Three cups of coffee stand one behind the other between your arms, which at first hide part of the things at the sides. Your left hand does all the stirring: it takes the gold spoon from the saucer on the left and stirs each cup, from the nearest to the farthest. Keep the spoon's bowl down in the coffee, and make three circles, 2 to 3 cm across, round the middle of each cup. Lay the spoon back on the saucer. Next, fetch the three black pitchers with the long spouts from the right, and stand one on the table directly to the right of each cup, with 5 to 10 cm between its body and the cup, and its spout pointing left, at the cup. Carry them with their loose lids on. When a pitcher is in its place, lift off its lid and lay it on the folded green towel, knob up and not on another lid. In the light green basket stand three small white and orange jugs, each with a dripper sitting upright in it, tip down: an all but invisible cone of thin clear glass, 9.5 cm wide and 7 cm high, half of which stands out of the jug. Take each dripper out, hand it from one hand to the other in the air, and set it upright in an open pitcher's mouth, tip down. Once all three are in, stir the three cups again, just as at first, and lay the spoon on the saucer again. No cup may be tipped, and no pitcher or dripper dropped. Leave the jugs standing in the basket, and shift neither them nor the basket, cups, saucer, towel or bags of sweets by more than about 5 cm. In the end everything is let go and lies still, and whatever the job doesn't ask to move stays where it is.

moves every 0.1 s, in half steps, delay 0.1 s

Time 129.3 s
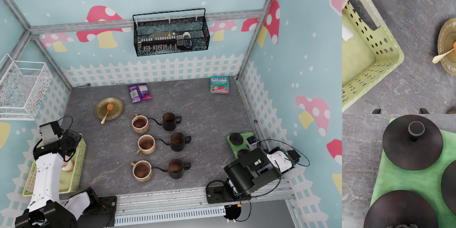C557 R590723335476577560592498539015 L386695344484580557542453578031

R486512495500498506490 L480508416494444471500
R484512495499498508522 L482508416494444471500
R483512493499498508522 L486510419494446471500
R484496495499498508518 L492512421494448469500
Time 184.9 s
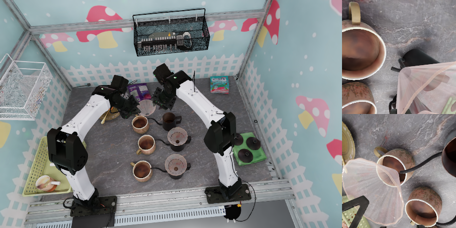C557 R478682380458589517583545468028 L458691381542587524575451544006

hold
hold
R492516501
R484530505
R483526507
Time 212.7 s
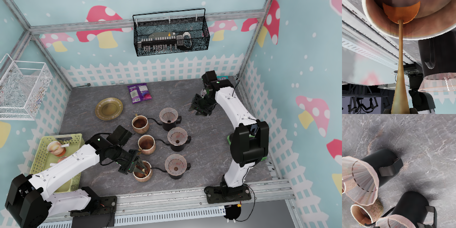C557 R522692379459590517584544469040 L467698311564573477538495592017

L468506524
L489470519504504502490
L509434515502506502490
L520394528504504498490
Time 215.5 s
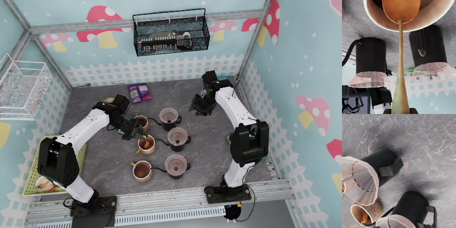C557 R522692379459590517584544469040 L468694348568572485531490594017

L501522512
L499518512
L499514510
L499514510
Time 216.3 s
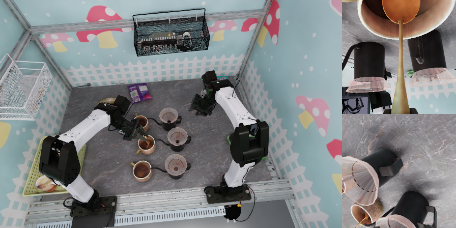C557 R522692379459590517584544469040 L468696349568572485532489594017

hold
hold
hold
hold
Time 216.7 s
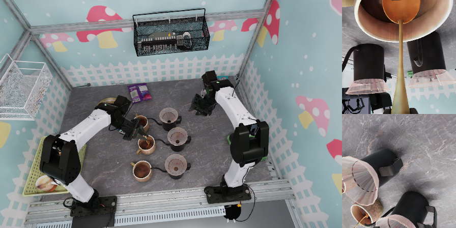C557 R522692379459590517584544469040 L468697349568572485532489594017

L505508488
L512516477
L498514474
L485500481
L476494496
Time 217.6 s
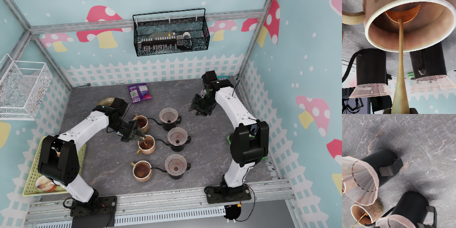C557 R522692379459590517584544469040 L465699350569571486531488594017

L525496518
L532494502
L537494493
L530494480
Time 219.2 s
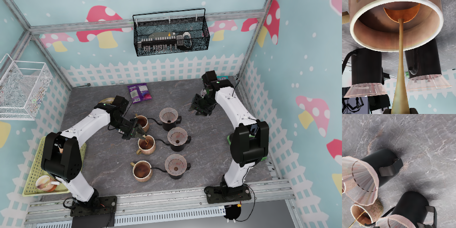C557 R522692379459590517584544469040 L466699352570570486531488594017

L533496492
L528496480
L520496473
L500496468
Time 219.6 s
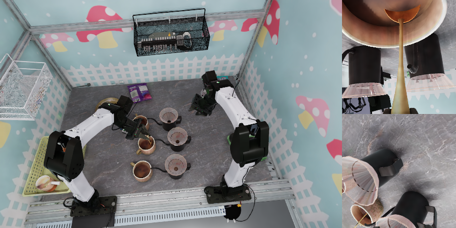C557 R522692379459590517584544469040 L471699351569570484533488594017

L487496463
L472496474500496504490
L465496483
L464496499
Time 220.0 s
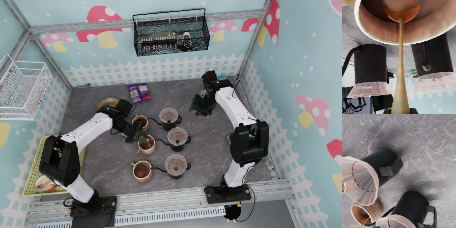C557 R522692379459590517584544469040 L469699347570570485532488594017

L463496509
L477494518
L492496527
L512496527
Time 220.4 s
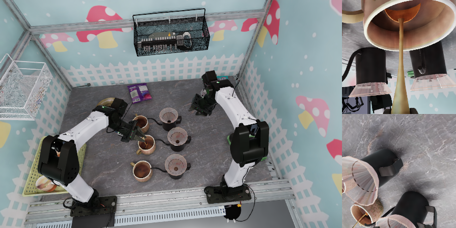C557 R522692379459590517584544469040 L465699350570570486531488594017

L523498520
L528496502
L535494491
L530496478
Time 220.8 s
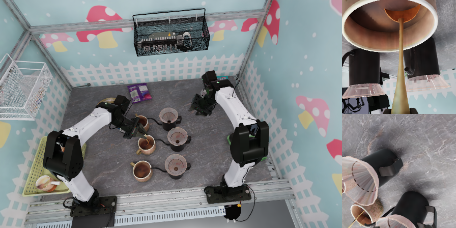C557 R522692379459590517584544469040 L468699352570570485532488594017

L520496471
L498494468500496504490
L485496465500496506490
L472496474500496506490
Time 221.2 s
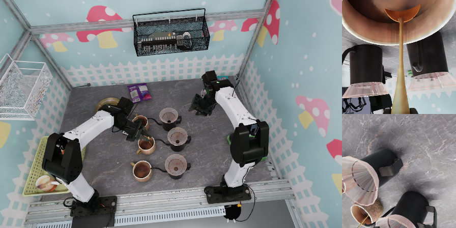C557 R522692379459590517584544469040 L471699348570570484533488594017

L463496483500496506490
L464496499
L463496511
L483462509
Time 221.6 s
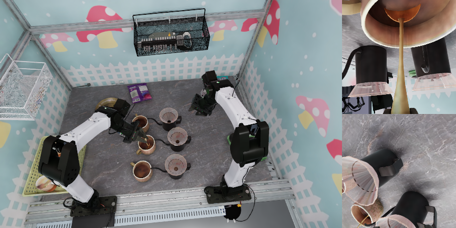C557 R522692379459590517584544469040 L466699348570570485531489594017

L506428506
L511394515502492502490
L504378520500480502490
L487404533494476502490
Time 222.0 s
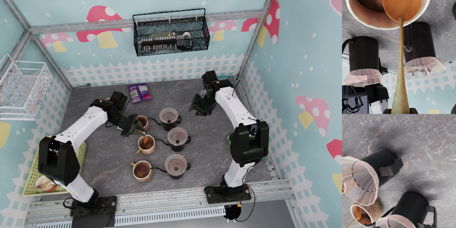C557 R522692379459590517584544469040 L467686353571570490529484594017

L474428548494474502490
L467452562494474502490
L465484570490476501490
L469502572490480501490
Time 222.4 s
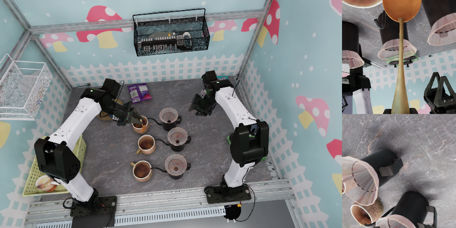C557 R522692379459590517584544469040 L463676363573569499517483597017

L470508574492482501490
L482502549496488500490
L485518541498490500490
L487534539498492498490
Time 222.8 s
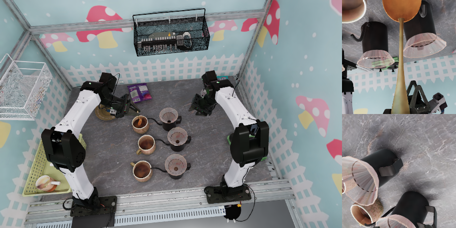C557 R522692379459590517584544469040 L459679373572569502511485598017

L486548549498490498490
L489540539498492498490
L496540522
L503534508
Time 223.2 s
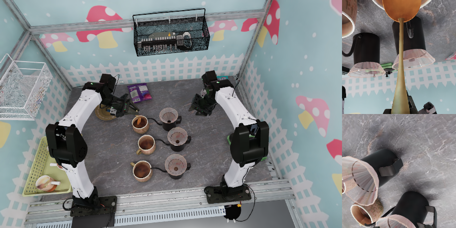C557 R522692379459590517584544469040 L456687379572569504507486599017

L504536504
L504530506
L503522508
L503520508
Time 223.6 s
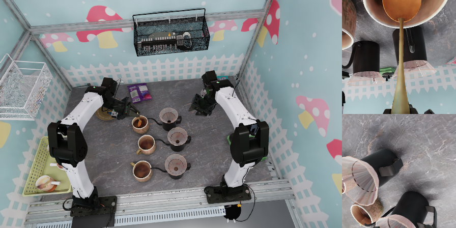C557 R522692379459590517584544469040 L456692379572569504507486599017

L504520504
L504520504
L504520502
L504520502
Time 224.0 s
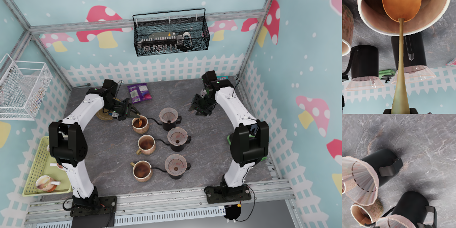C557 R522692379459590517584544469040 L456695380572569505507485599017

L504516500
L504510500
L504504502
L502502500
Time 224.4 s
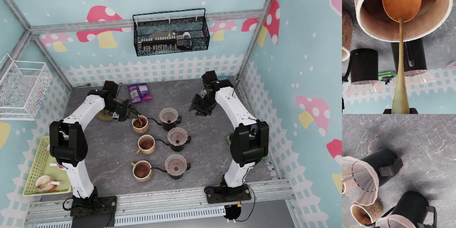C557 R522692379459590517584544469040 L456697380572569505507485599017

hold
hold
hold
hold
hold
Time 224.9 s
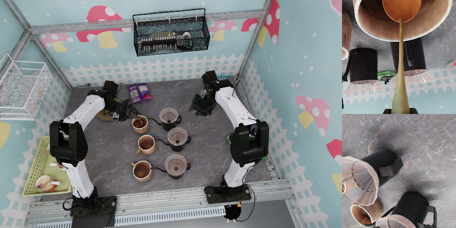C557 R522692379459590517584544469040 L457697380573569506506485599017

hold
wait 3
L494510504
L485516507
L491516515
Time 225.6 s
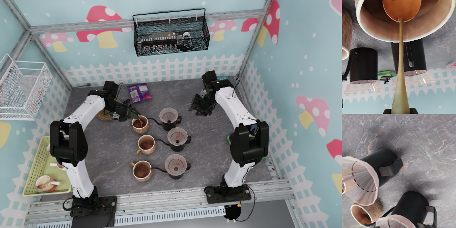C557 R522692379459590517584544469040 L456697380573568505506486599017

L500510524
L518500521
L531498516506502502490
L532498498
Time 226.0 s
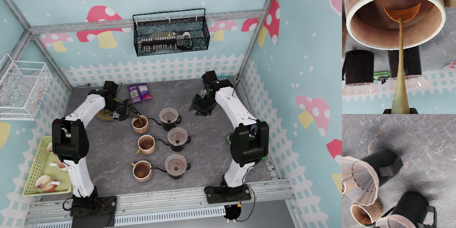C557 R522692379459590517584544469040 L456699383574568505504487599017

L535498487
L520500473
L503500464502500506490
L485500465500498506490
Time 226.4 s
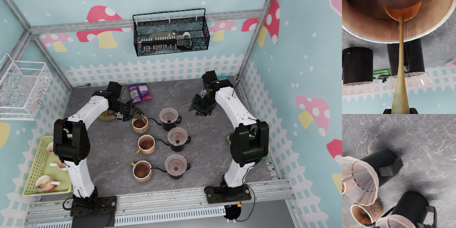C557 R522692379459590517584544469040 L461699381575566506506485599017

L472500468497498508490
L463498483497498508490
L458498493499500508490
L461500509499500508490
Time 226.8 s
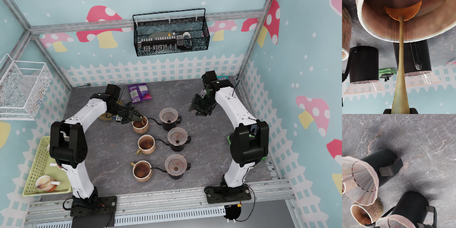C557 R522692379459590517584544469040 L458699378575566506505486599017

L468498522501502510490
L490498529501502508490
L506498531503504508490
L519498517504504506490
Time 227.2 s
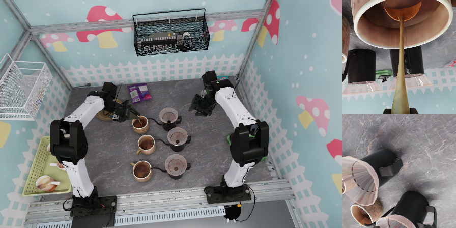C557 R522692379459590517584544469040 L455699382575566505504487599017

L527498510504502506490
L533498492502502506490
L533498484502500506490
L518498475504500506490
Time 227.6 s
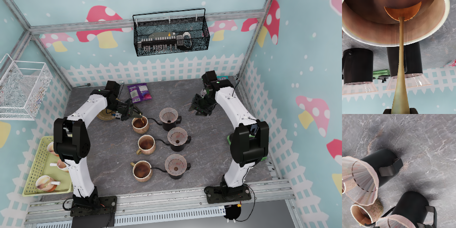C557 R522692379459590517584544469040 L460699382575566504506487599017

L501498466504498506490
L483498465501498508490
L472498468499498508490
L463498485499498508490
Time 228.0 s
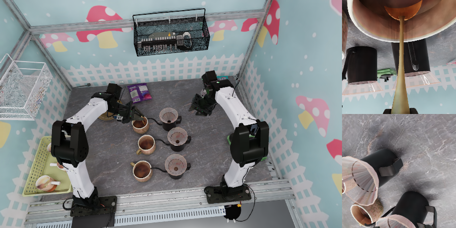C557 R522692379459590517584544469040 L460699379575566505506486599017

L458498495499500508490
L461498511499500508490
L470498522501500508490
L492498529503502508490
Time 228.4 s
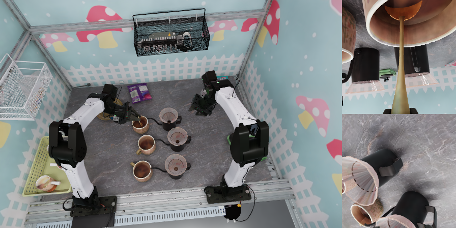C557 R522692379459590517584544469040 L456699379575566505504487599017

L508498531503504508490
L520498522504504506490
L527498512504502506490
L533498490504502506490
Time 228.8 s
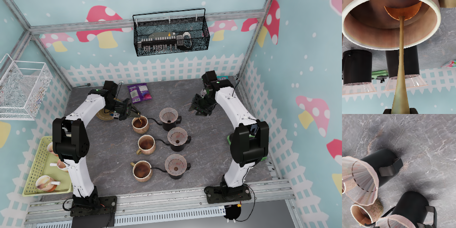C557 R522692379459590517584544469040 L456699383574567506504487599017

L531498482504502506490
L516498473504500506490
L501498464502498506490
L485498463499498508490
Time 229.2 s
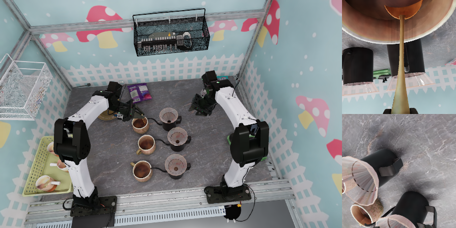C557 R522692379459590517584544469040 L461700381575566505506485599017

L472498468499498508490
L463498483499498508490
L458498495499500508490
L461498509499500508490
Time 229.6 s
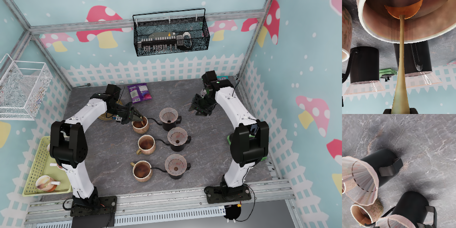C557 R522692379459590517584544469040 L458699378575566505505486599017

L470498522501500510490
L492498531503502508490
L508496533504504506490
L520496522504504506490
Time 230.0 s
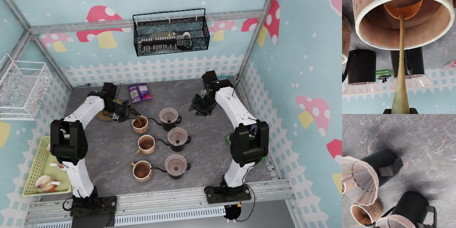C557 R522692379459590517584544469040 L455699382574567505504487599017

L529496510504502506490
L519468489504502506490
L505440480504500506490
L493410481504500506490
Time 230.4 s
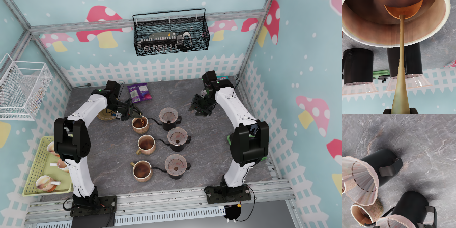C557 R522692379459590517584544469040 L458700383574567504506488599017

L491382483508500505490
L493382489510500505490
L493400483508500505490
L493436481504500506490
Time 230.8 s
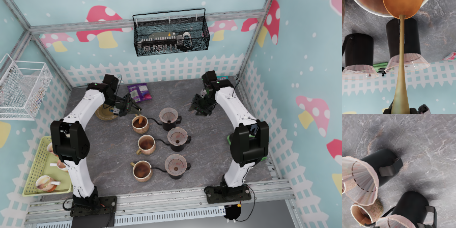C557 R522692379459590517584544469040 L459686382574567505506487599017

L493460483502500506490
L493470485504500506490
L495470492506500504490
L496470494508500505490
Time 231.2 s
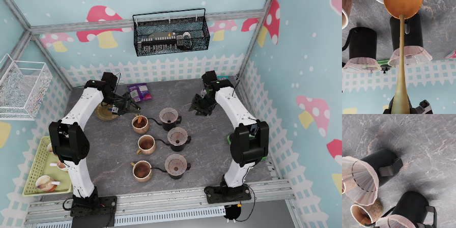C557 R522692379459590517584544469040 L458685381574568503506490599017

L496470496510500505490
L496472498510500503490
L496476498508500503490
L498486500
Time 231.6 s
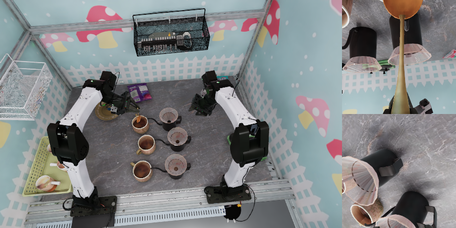C557 R522692379459590517584544469040 L458682380573568505505488599017

hold
L500506500
L500506500
L502506500
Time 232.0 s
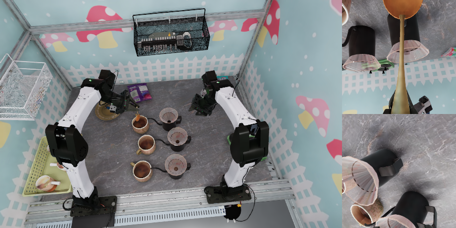C557 R522692379459590517584544469040 L457680380572569506505486599017

L502506500
L500506500
L500506500
L500504500
L502504500
L500504500
L492490501504506502490
L484476503510510507490
L470484504519520515490
L453504507524526524490
L441536506524532530490
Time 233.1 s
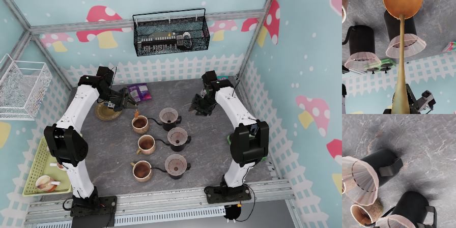C557 R522692379459590517584544469040 L455675380570571508513476596017

L435552507524534532490
L435554507528538532490
L437550509530538532490
L437552509531540534490
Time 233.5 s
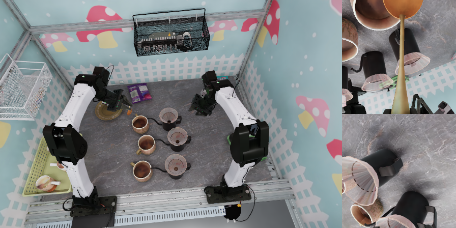C557 R522692379459590517584544469040 L448680381561579508529468590017

L437552509530540534490
L435548513533540535490
L435542517536540533490
L433538517538540533490
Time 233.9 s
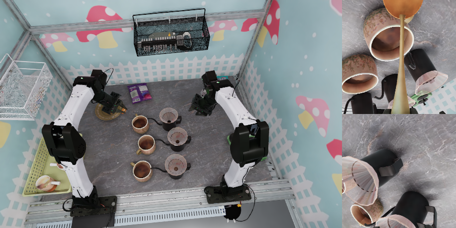C557 R522692379459590517584544469040 L438689381549587508552463577017

L434528519542540533490
L434520523544540533490
L434516525546542534490
L434518529546542534490
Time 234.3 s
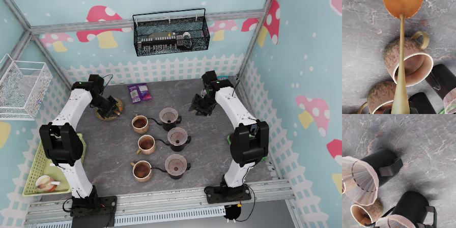C557 R522692379459590517584544469040 L430696381539591513570462560017

L434522529544542533490
L433522531546542534490
L433520533546542534490
L433518535545540536490
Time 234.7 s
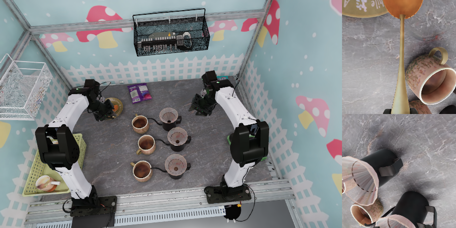C557 R522692379459590517584544469040 L421703381530593520584464540017

L433516539547540536490
L435516541547542536490
L435516541547542536490
L434514545549542536490
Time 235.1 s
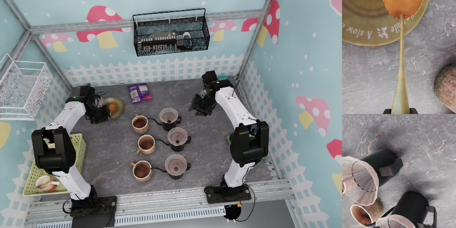C557 R522692379459590517584544469040 L412710382522593530594472518017

L434512545549542536490
L434514547549542536490
L434516549549542536490
L444526546546536534490
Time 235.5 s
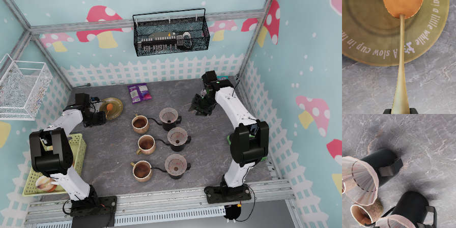C557 R522692379459590517584544469040 L403718383516590540599484497017

L457534545542532529490
L473536542533522521490
L481538541525516514490
L487538537517508507490
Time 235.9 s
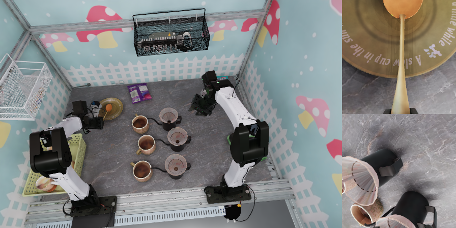C557 R522692379459590517584544469040 L398725384513586550599495484017

L492536527514506505490
L492522523512504503490
L495510520510502503490
L495508514506502502490
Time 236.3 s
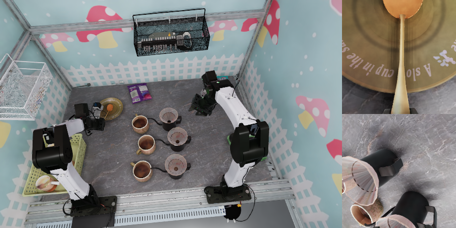C557 R522692379459590517584544469040 L398729386512584553598497482017

L495508512
L495508510504502500520
L495508510504502500520
L495508508504502500517
